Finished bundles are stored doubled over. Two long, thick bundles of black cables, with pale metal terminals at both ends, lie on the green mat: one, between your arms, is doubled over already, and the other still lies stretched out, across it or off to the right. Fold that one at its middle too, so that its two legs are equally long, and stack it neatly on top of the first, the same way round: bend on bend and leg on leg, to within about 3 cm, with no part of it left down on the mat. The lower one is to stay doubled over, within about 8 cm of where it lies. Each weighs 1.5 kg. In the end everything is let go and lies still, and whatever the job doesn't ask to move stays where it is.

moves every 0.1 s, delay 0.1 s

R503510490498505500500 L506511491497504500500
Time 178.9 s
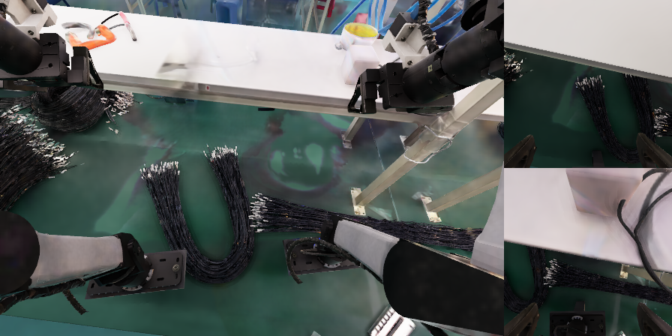C558 R561563322496587549600501507093 L421565333495587549600500510093

R507521479495510500500 L513521483495508500500
R509529472493514500500 L518528476493511499500
R512529468493517500500 L523526474494513500500
R513529468493518500500 L525525475495514500500
R514528471493518500500 L524524478496514500500
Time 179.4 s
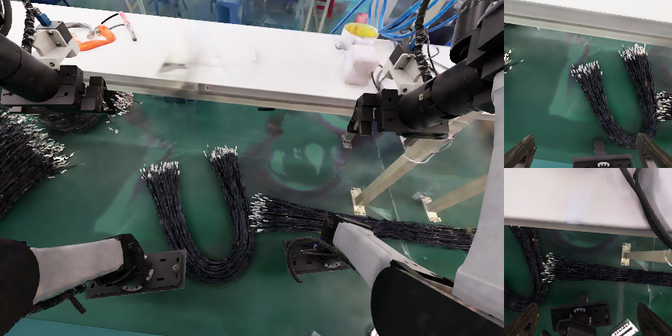C558 R564573313503590544600501491093 L427576324500592540600500499093

R515529473492518501500 L525524480495515500500
R516530473492519501500 L526525482495515500500
R515526476493517501500 L524522485496514499500
R516525480495517501500 L526523488496514500500
R520526484496518501500 L529523492497515500500
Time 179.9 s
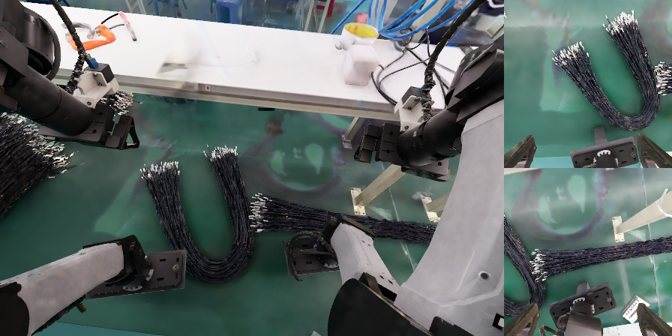C558 R570584303511594534594501467093 L436587317506595531598500481093

R517521488497515501500 L525519494498513500500
R519520491497515500500 L524519496498512501500
R523519493498517500500 L527518499499513501500
R528523491498521500500 L533521499498515501500
R532523490498524500500 L534522500498514501500
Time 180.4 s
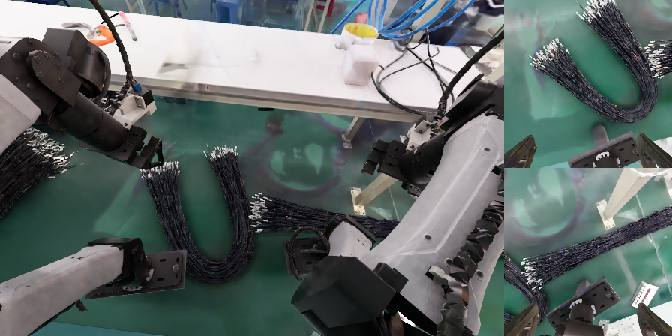C558 R578594298516595526582501443093 L448596314512596525591499459093

R535522492498525501500 L533521502498513501500
R537522493498525501500 L534522503498514501500
R539521493498525501500 L536522504498514502500
R540521493499525500500 L537522504499514502500
R530514496499519499500 L526514504500509501500
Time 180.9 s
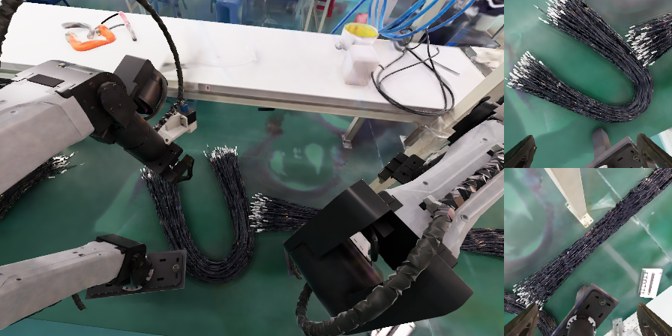C558 R592603294520597517559502420093 L464605314515597518578500438093

R531514496500518499500 L525514503500508501500
R533515495500518499500 L529515503499510501500
R532516494499518500500 L530517501498511501500
R534517494499517500500 L532520500498512501500
R537519495499516500500 L533519500499512501500
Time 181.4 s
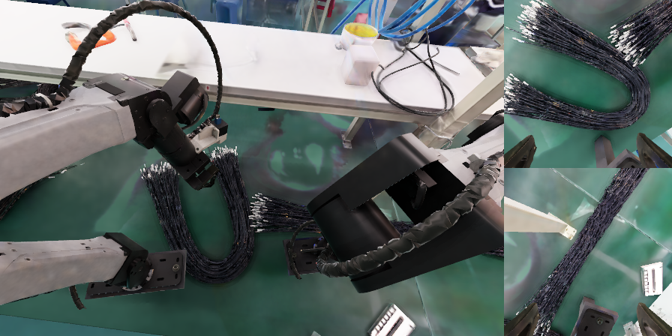C558 R603609292521597511540501409093 L475612315516598515567500426093

R540520494499517500500 L538519499499514501500
R542519495499516499500 L539520499499515501500
R545517496500516498500 L540518500499516501500
R545512496500515497500 L538514502500516500500
R548509497500514496500 L541511503501517500500
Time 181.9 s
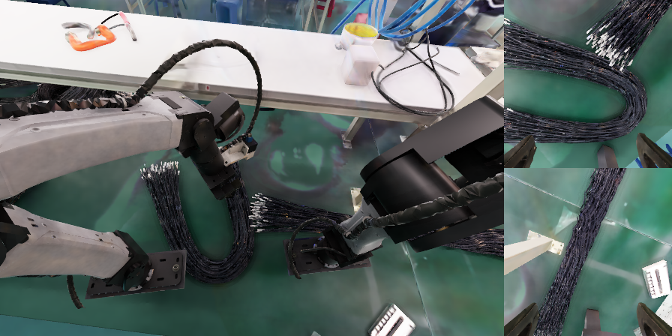C558 R617619290518598505522501402093 L489622312515599508550499414093

R549509498500514496500 L543509504502518499500
R547510497500513497500 L543508503501518499500
R546511497500513498500 L543510502501517499500
R546511496499513498500 L543510501500517499500
R547512496499512499500 L544511499500518499500
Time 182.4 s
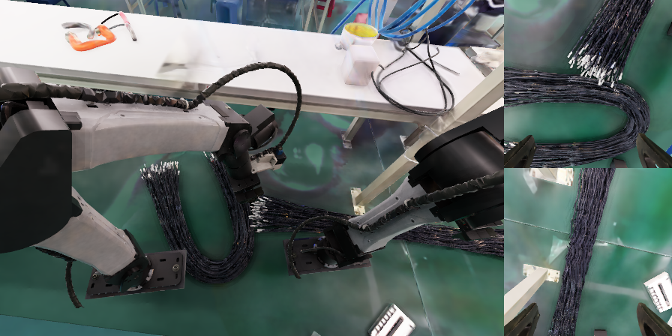C558 R634625289520598502507501400093 L505627313516598506530500405093

R534508496499509499500 L532506499500513499500
R532509496499509499500 L531507498499513499500
R533510496499509500500 L534508497499513500500
R542514496499510500500 L542512496498515500500
R532512495499508500500 L532511494498512500500
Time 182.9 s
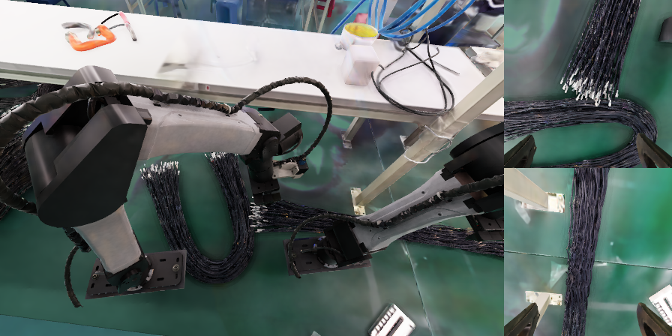C558 R649630289520598501496501400093 L519632313517599504513502401093

R530513495499507500500 L530511494498511501500
R531514495499506501500 L532511495498511501500
R540517496499507501500 L540514495498512501500
R529516495498506502500 L529513493498509501500
R525517495498504503500 L526515491497508502500
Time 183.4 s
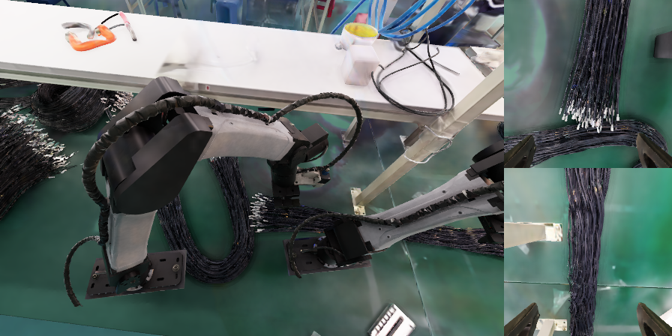C558 R664637288521598500489502401093 L533638312517599502499502400093

R526518495498503503500 L529516492497507502500
R534522495498503503500 L538519493498507502500
R523520494498503504500 L527516491497506503500
R519523494498502505500 L523518489497505504500
R520524495498502506500 L524519490497504504500
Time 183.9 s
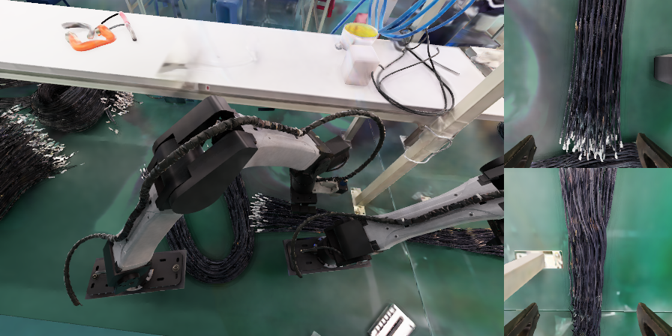C558 R676643288521598499487502401093 L545644310516599501492502400093

R527526496499501505500 L530522491498503504500
R518524495498501505500 L522521490498503504500
R509524495498501506500 L515519489498502505500
R506520496499500506500 L511516492498500505500
R509518497499500505500 L513514495498499504500
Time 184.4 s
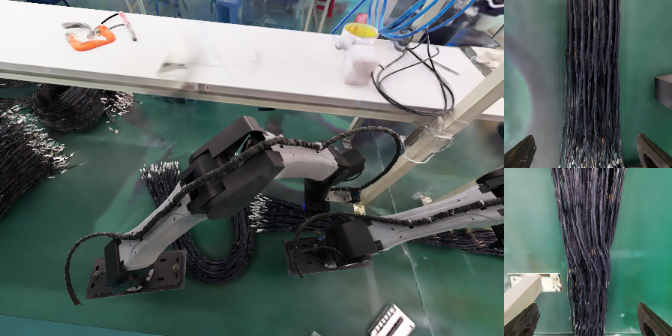C558 R687651288520598499486502401093 L556651308516599500486502401093

R507518497499500505500 L510514493498499504500
R502517496499500506500 L505514492498499505500
R499515497499500506500 L502512493498499505500
R498514497499500506500 L503510494498499505500
R498513497499500505500 L502510494498499505500
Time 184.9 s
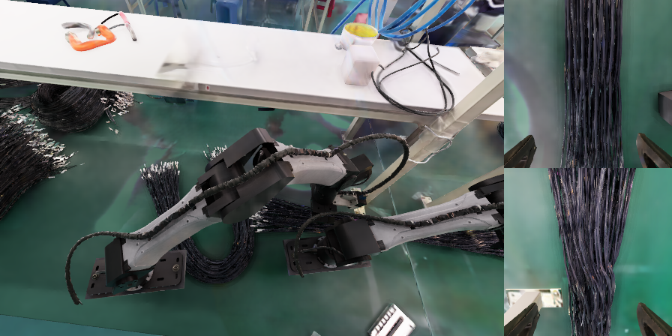C558 R691654288519598498485501401093 L561655307515599499486502401093

R498514496499500505500 L502510494498499504500
R498514496499500505500 L501511493498499505500
R497513496499500505500 L499510494498499505500
R495511496499500505500 L498508495499499504500
R492509496499500505500 L494506495499499504500
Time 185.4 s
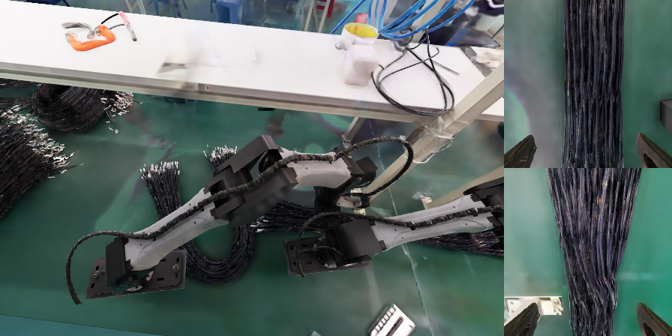C558 R694656288519598498485501401093 L564656307514599499486501401093

R492508496499499505500 L494505495498499504500
R493508496499499504500 L494505495498499504500
R493508496499500504500 L494505495498499504500
R494507497499500504500 L496504495499499503500
R496506498 L497504496
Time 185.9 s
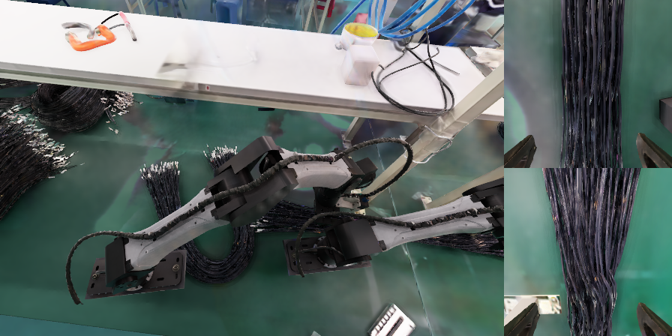C558 R692658287516599498485500401093 L562657306512599499486500401093

R498503499 L499502498
hold
R500498500
R501498500
R502498500
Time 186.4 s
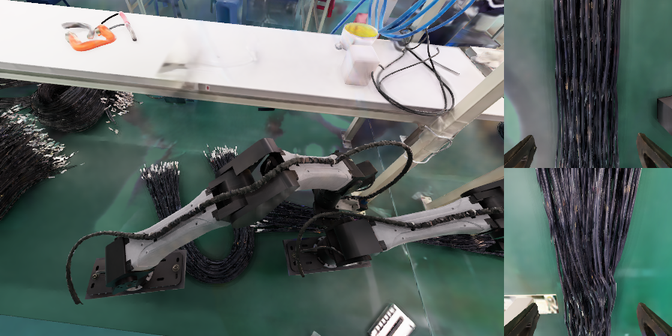C558 R692659287514599498485500401093 L562658305511599498487500401093

R502498500
R502498500
hold
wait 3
R499515500 L501514501
R499529500500499499500 L501528501
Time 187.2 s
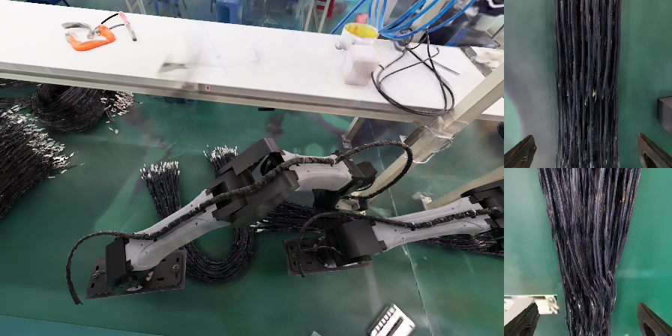C558 R692658287515599498485500401093 L562658305511599499487500401093

R498533499 L501531501
R498537499 L498535500
R501533500 L497532499
R502531500 L498529499
R500526500 L498525499
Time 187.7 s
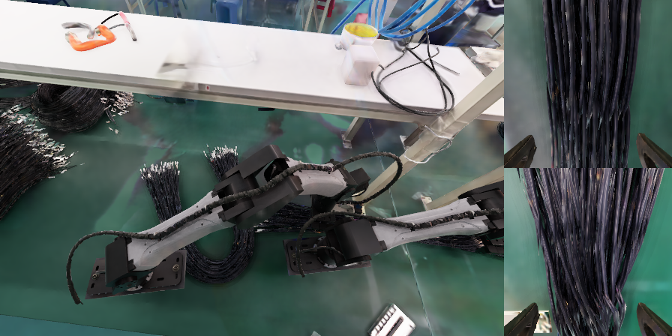C558 R692669287515599498486500401093 L563669305512599499487500401093

R499524499 L497522499
R499520499 L496519498
R499518499 L496517498
R497519499 L496517498
R497518499 L495517498
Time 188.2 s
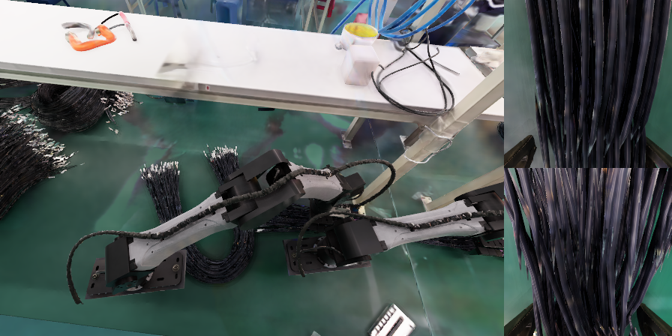C558 R692674287515599498486500401093 L563674306512599499487501401093

R497517499 L494517498
R497517499 L495515498
R497515499500500501460 L496511498499500501460
R497513499500500501460 L496510498499500501460
R496513499500501502460 L495510499500500501460
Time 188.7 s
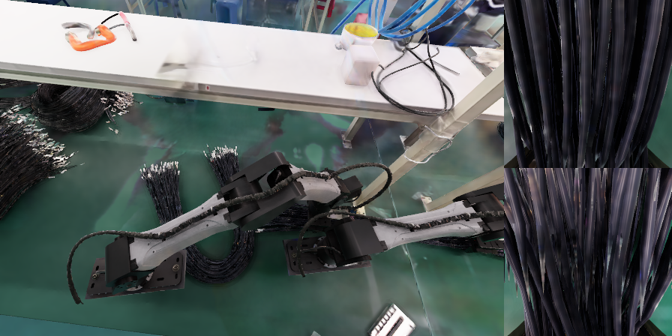C558 R692676287516599498486500401067 L563676305512599498487500401072

R495514500500500502460 L495509499500500501460
R495513500500500501460 L495509499500500501460
R495513500500500501460 L495510499500500501460
R495513500 L495509499
R495513500 L495509499
R495513500 L495509499
R495513500 L495509499
R496513500 L495509499
R495513500 L495509499
R495513500 L495509499
R495513500 L495509499
R495495500 L495491499
R494477499 L494473498
R493458498 L494454498
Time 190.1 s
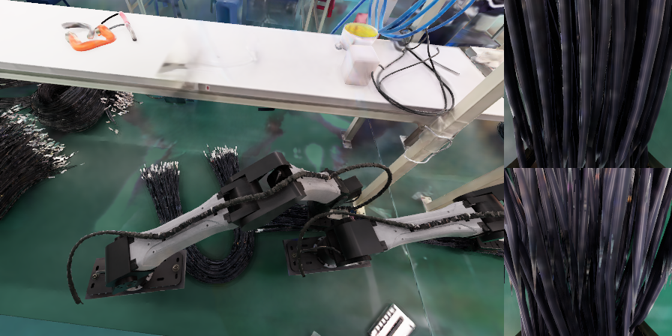C558 R692676287516599498486500401066 L563676305512599498486500401071

R492439497 L494435499
R484422497500501501490 L487417500499501501490
R488424498 L491421502
R488413498501502497490 L492412505501502496490
R495427500501502496490 L496428505501501496490
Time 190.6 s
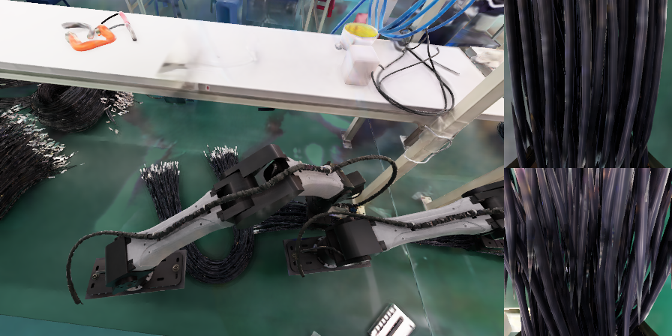C558 R685667285510599497486498401066 L558666304507600497486498401071

R488433502501502494490 L486434507501501495490
R483434504502502492490 L478437511501502494490
R478432505502502490490 L469435513501502493490
R488436504502502490490 L475443512501501495490
R490443507502502489490 L468455512
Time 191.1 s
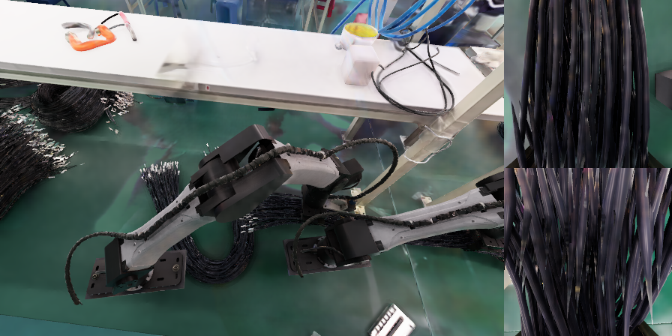C558 R671659284503600496484497401066 L550654305511599497485498401071

R489448511502501487490 L461466512
R481448513502501486490 L450468511501501500490
R492448512502501486490 L454472509
R492451512502501486490 L447481510499501506490
R490456511502501486490 L442488511499501507490
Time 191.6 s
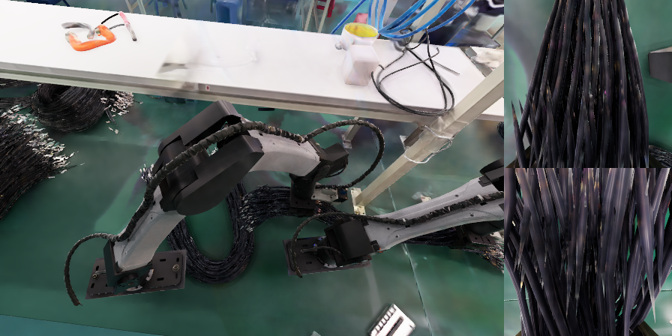C558 R659656285502600496483497402066 L544647308518598498483501401071

R480458510502501487490 L432490512499501507490
R489459510502501487490 L438493510499500509490
R488461511502501488490 L431500509499500512490
R484464510502501489490 L427505509499500513490
R476466510502502489490 L419507511499500514490
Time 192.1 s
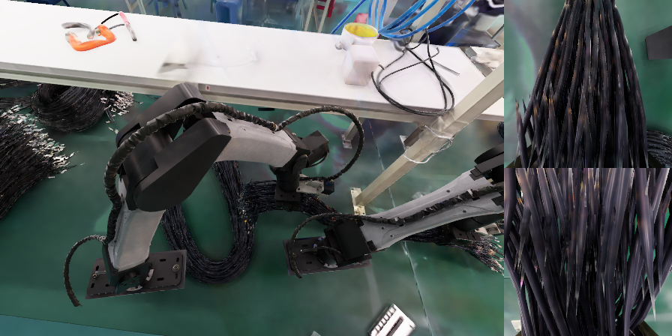C558 R645653287504600497483497401066 L533642310524597497482501402071

R488466509502502489490 L429507511500500515490
R503467508502502488490 L445507510501501514490
R506468509502502486490 L450500511503502510490
R496468510503502485490 L441498513504503509490
R483468511503503486490 L428497515504502509490
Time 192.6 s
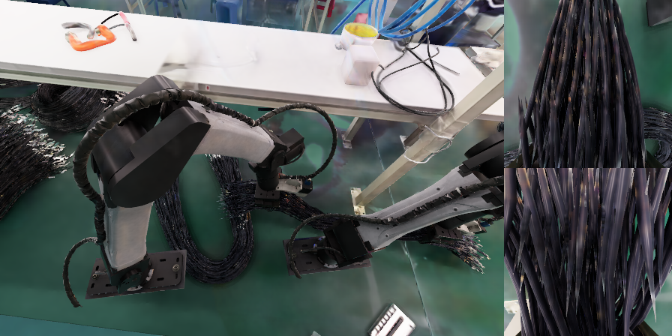C558 R632652289501600496483496402066 L519644312519598493483496401071

R493469511503503486490 L438497516504502510490
R495472511503503486490 L441497518506503509490
R494473511503503485490 L443497522508504508490
R488474512503503485490 L440493521508504506490
R499474512503503484490 L457484517507503503490
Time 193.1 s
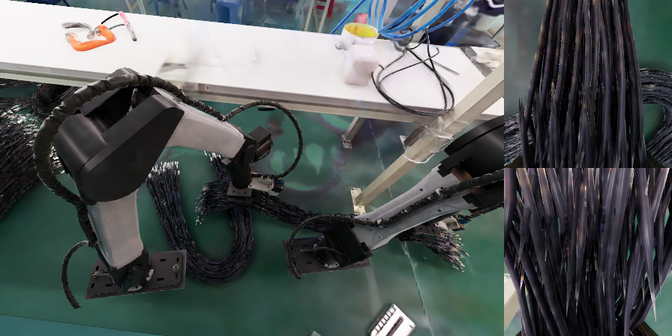C558 R614650291497600495483495402066 L497649315511599491484492402071

R502476513504503484490 L464477518508503500490
R500478514504503483490 L463478518507503500490
R490480514503503484490 L454481517506502500490
R498481513503503485490 L462482513505501501490
R499483514503503485490 L462483512505502501490
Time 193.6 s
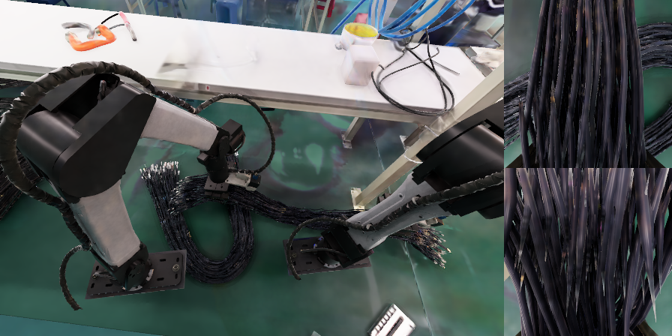C558 R601648294498600496483496401066 L484648322513599495482498402071

R494485514503503486490 L456488507502502503490
R484487514502504487490 L446490507501502503490
R491487512502503488490 L452491501500501505490
R489490510502504490490 L449496498499501507490
R484493509501505491490 L444502500499502508490
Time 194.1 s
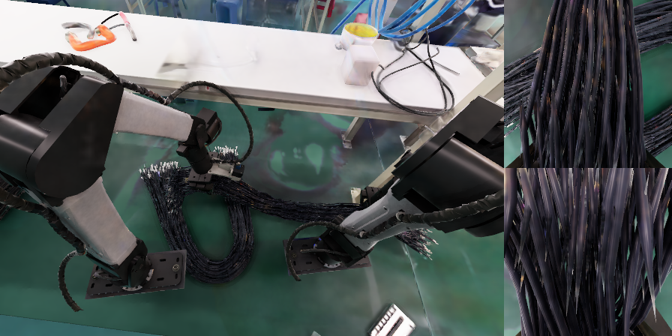C558 R592648298502600497484497401066 L476645326518598498482501402071

R475495511501505492490 L433506502499501510490
R483494510502504493490 L437507498498500512490
R483500508502505494490 L436515495498500514490
R482505509502506494490 L436521496498501514490
R481508511503505493490 L435524498498501514490
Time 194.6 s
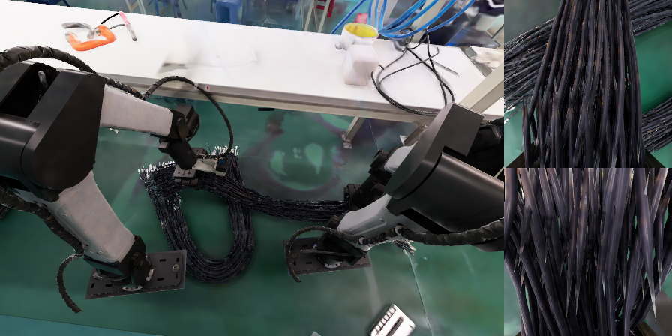C558 R579651301501600495485495401066 L464647329521598498483502401071

R488513513504505493490 L442529501499502514490
R491518509503506495490 L451531503502504513490
R492520504502506497490 L451536501501504515490
R490517504503505499490 L447538499501503517490
R491513505504504500490 L445540493499501520490
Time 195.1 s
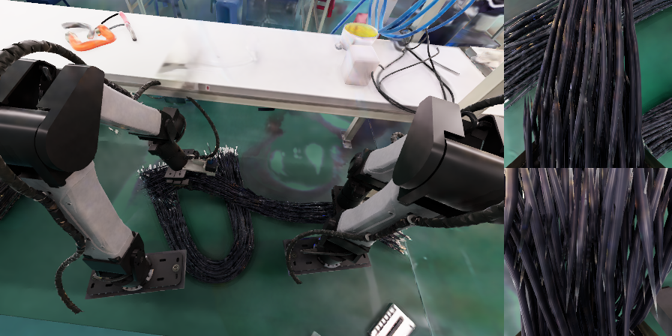C558 R577658303510599494483496402066 L460652335528596501481507402071

R491511506504503502490 L448536484495499521490
R490510506504502503490 L448536482495501522490
R488509506505502504490 L448538481495501523490
R487509506505501505490 L448539480494502523490
R485509506505501506490 L448540480495502524490
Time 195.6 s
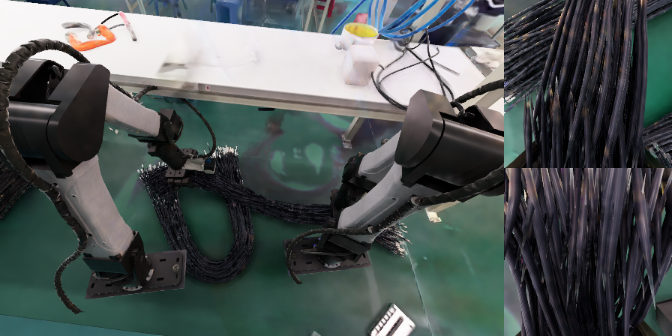C558 R578662303514599493481496402066 L460653336531595503484508402071

R484509506505501507490 L447541480495503524490
R483507506506501508490 L447541479495503524490
R482504506506501508490 L447539477495504524490
R482502506505500509490 L447538476494505524490
R481501506505500509490 L447538475494506524490
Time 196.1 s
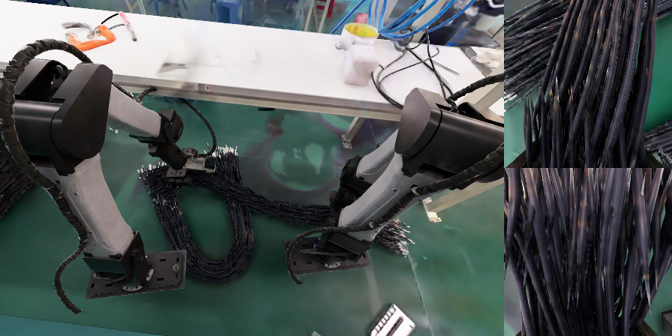C558 R579665303516598493480497402066 L460655337531595504487508401071

R481501506505500509490 L447537475494506524490
R481500506505500509490 L447537475494506524490
R481500506505500509490 L447537475494506524490
R481500506505500509490 L447537474494506524490
R481500506505500509490 L447537474494506524490
R481500506505500509490 L455525474494506524490
R481500506505500509490 L463514473494506525490
R481500506505500509490 L467502472494506525490
R481500506505500509490 L471492471493506525490
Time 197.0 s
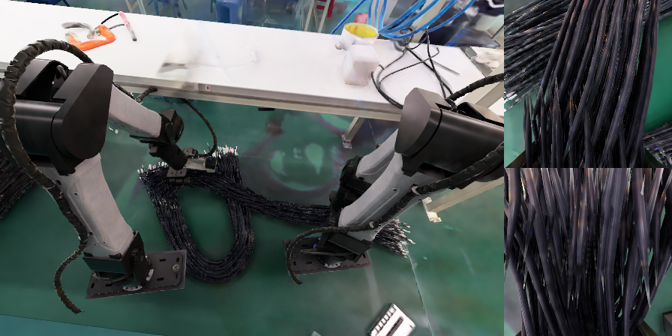C558 R579665303516598493480497402066 L459655337526596505486508401071

R481500506505500509490 L473477470493505522490
R482500503503500509490 L479459474494503517490
R485500500502500508490 L481443480499502515490
R489499499501500506490 L482435480501501514490
R494498497 L485449484500501510490
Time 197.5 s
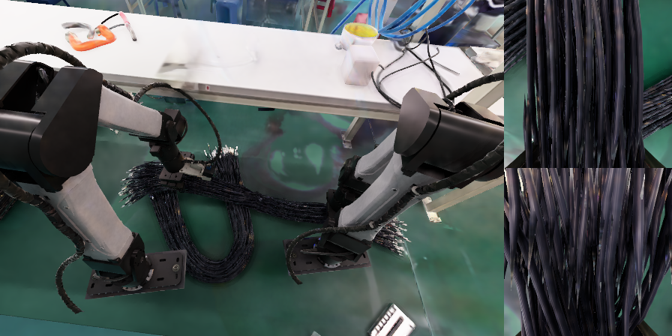C558 R574666305507600499480500402066 L453647329507600500482501402071

R501498497 L488465488499500507490
R508498499499501496490 L492479493499500505490
R510499500499501495490 L494482496500500504490
R510499500499501495490 L494483498500501503490
R509499500499500495490 L494483498501501503490
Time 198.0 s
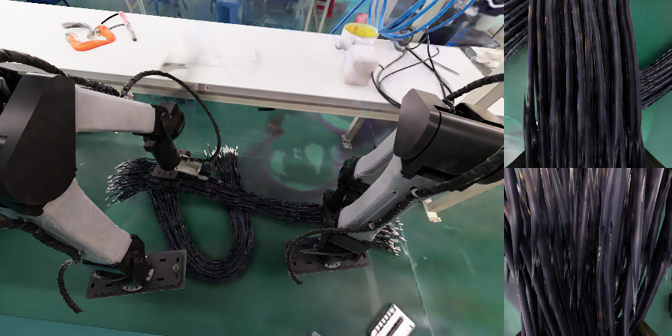C558 R571665305503600499481500402066 L452642327503600498482499402071

R509499500499500495490 L494483499501501503490
R509499502500500495490 L494486501502501503490
R510499504501501494490 L495490504502501503490
R510499504501501494490 L494496504502500503490
R510499504501501495490 L494499504502500503490
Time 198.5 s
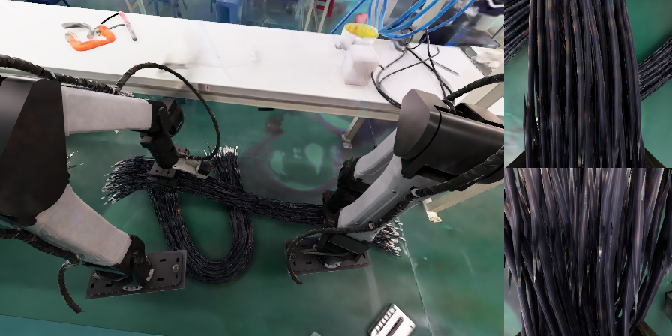C558 R571665304502600497481498402066 L452638325503600497481498402071

R509499503501500495490 L495499504502500503490
R509499503500500495490 L495499504502500503490
R509499503500500495490 L492514508502501502490
R509499503500501495490 L489528512502501500490
R509499503500501495490 L489528512
R509499503500500495490 L488539511
R509499503500500495490 L489541510501499499490
R509499503500500495490 L491536508
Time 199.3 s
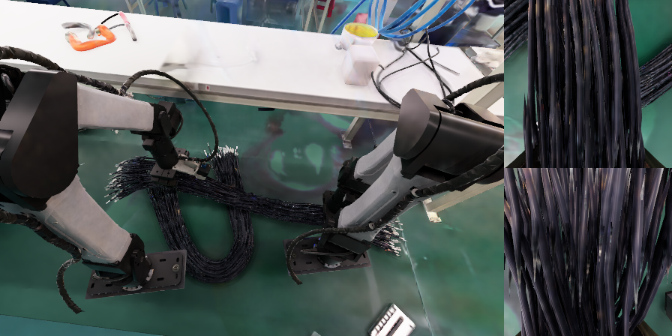C558 R571665304503600497481498402066 L450645329504600498479499402071

R508499503500500496490 L493537505
R507499503501500496490 L495534504501500498490
R506499502501500497490 L496534503
R505499502 L496531500
R504499502 L497528500
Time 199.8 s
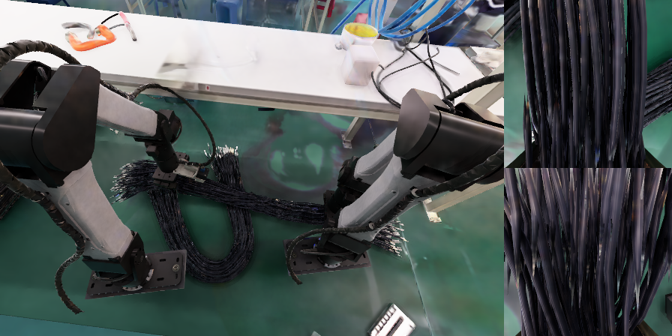C558 R572665304505600497481498402066 L448653331504600498478499402071

R504500502 L498526499
R503499502 L498525499
R503499502 L498525498
R503500502 L498525498
R503500502 L498525498
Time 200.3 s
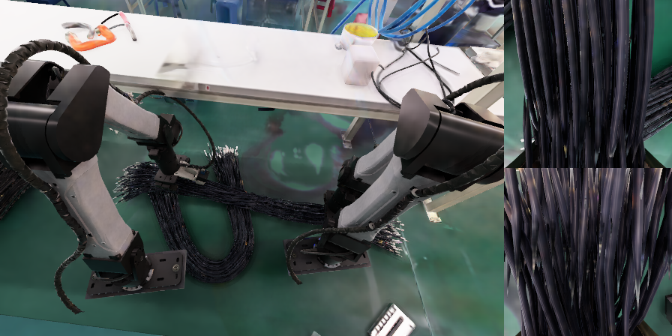C558 R573665304506600497481498402066 L447657332504600498477499403071

R502500502 L498523497
R502500502 L499520497
R502500502 L499518496
R502500502 L499517496
R502500502 L499516496
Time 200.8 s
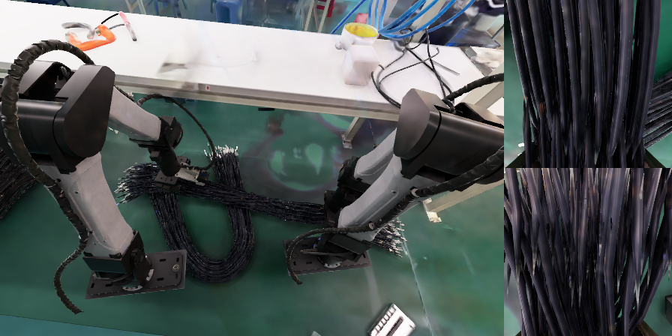C558 R573665304506600497481498402066 L447659332504600499477500403071

R502500502 L499516496499498498490
R502500502 L499516495499498498490
R502500502 L499514496
R502500502 L500508497
R502500502 L501503498
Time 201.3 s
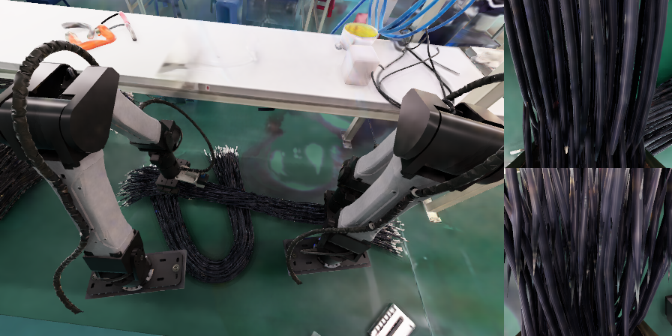C558 R573665304506600497481498402066 L447663331506600498478500402071

R502500502
R502500502
R502500502
R502500502 L501501499499500500523
R502500502 L501501499499500500523
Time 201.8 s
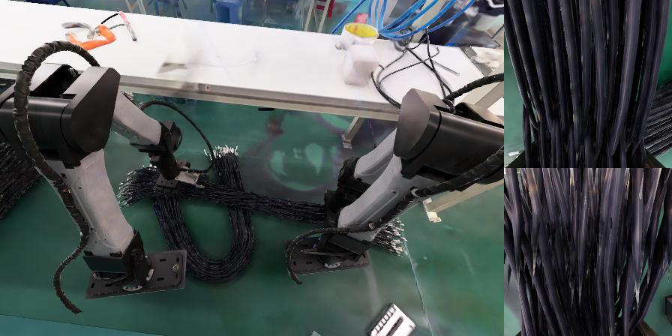C558 R573665304506600497481498402066 L447663331505600498478500402073

R502500502 L501500499499500499520
L506500498499500497500
L508500498499501496500
L508500498499501496500
L507479497499501496500
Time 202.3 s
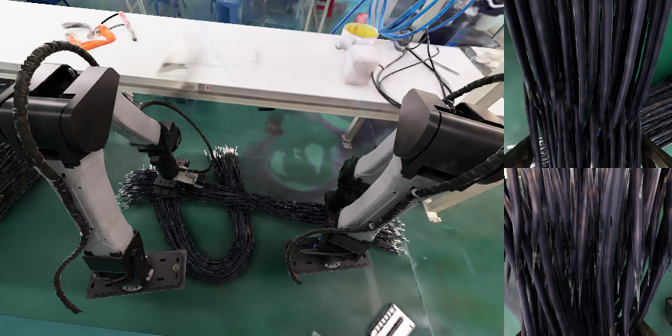C558 R573665304507600497481498402066 L445663332502600499479500402093

L506458497499501497500
R499500501 L506448498500488498500
R498500501 L506446499501475499500
R498500501 L507465493499456499500
R498500501 L508481488496443499500
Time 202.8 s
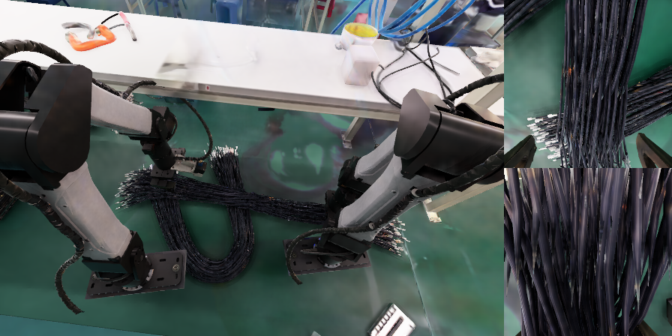C558 R574665304508600497480499402066 L446648333504600503499503400093

R498500501 L509491490496434499500
L508493493497429499500
R498500501 L506493495499426500500
L505493496500425501500
L505494497500425502500
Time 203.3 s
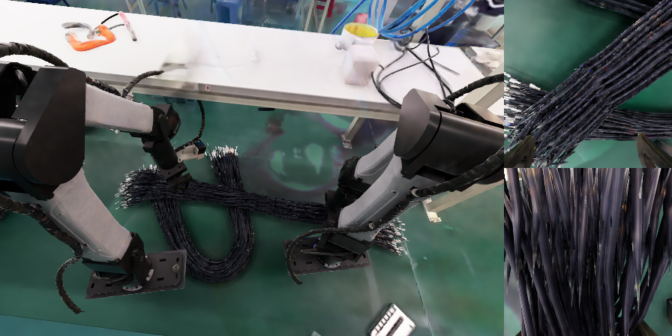C558 R574665304508600497480499402066 L449646331504600501572498431093

L504496497500424502500
L502496497500424502500
L501496498500424502500
L501496498500424503500
L501496499500424503500
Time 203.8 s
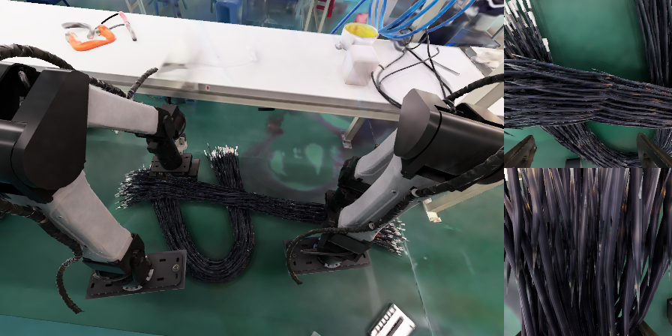C558 R574665304508600497480499402066 L452646330502600500599498515093

L500496500500424503500
L499496501500424503500
L499496502500424504500
L500496503500424504500
L499497502500445504500
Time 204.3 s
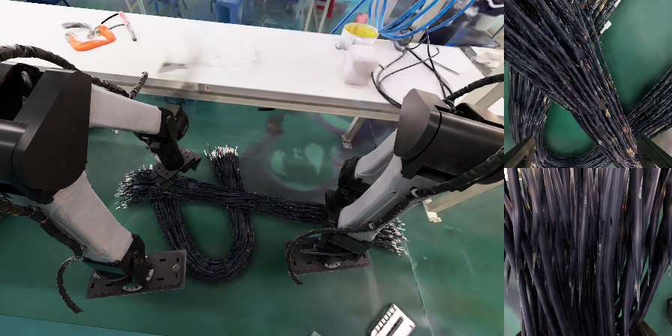C558 R574665304508600497480499402066 L454645330502600499549500587093

L497499501500466504500
L496499499500483504500
L496500499500492504500
L496499499500497504500
L496500499500499504500
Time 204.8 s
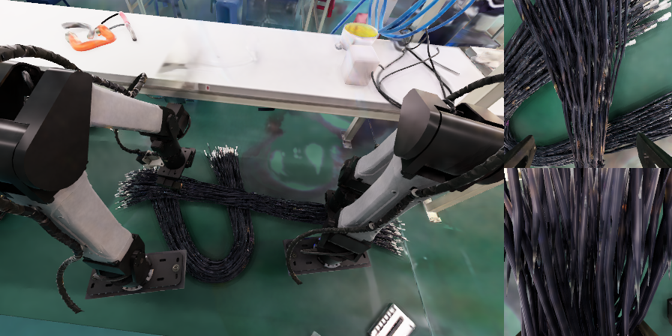C558 R574665304508600497480499402066 L454645331501600500521500598093

L496499499499500504500
L497500499499501503500
L498499500
hold
hold
